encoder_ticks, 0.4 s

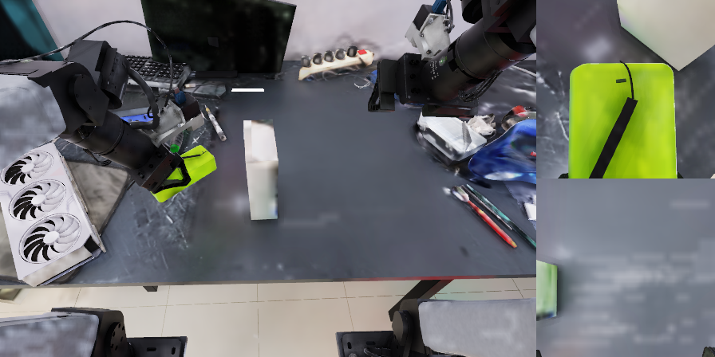R joints -4 74 84 -70 -9 -1, 298 -222 271, 51 12 -85, 3 -99 -13, 91. L joints -5 71 59 -55 20 40, 268 146 162, 32 -38 -87, -76 -65 1, 54. Camera -80 -1 554, 64 -3 -77, -3 -100 1
2005,2886,3004,1249,1943,2039,91,1992,2861,2716,1418,2279,2502,54

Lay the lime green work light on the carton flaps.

2005,2886,3004,1249,1943,2039,92,1783,2910,2906,1357,2052,2050,43
